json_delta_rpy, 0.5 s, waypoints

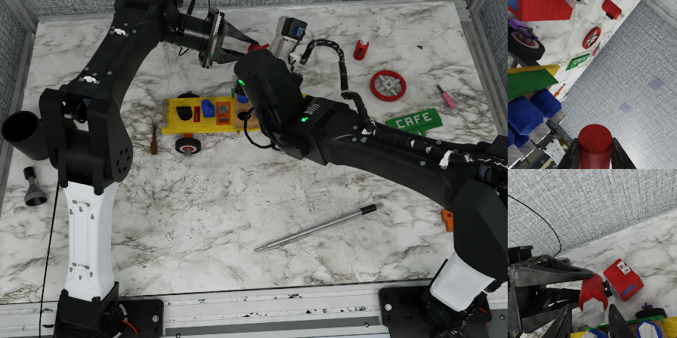R 428 -2 216, 92 8 -37, -9 -91 -41, 32. L 476 17 184, -6 -92 -38, 63 -33 71, 27. Camera -24 27 790, 38 -1 -93, -5 -100 -1

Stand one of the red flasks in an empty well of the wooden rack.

{"right": {"position": {"x": -0.1, "y": -0.7, "z": -0.5}, "rotation": {"roll": -0.1, "pitch": 0.2, "yaw": -0.1}, "grip": 0.00}, "left": {"position": {"x": 0.0, "y": 0.5, "z": -0.1}, "rotation": {"roll": 0.0, "pitch": 0.2, "yaw": 0.1}, "grip": 0.00}}
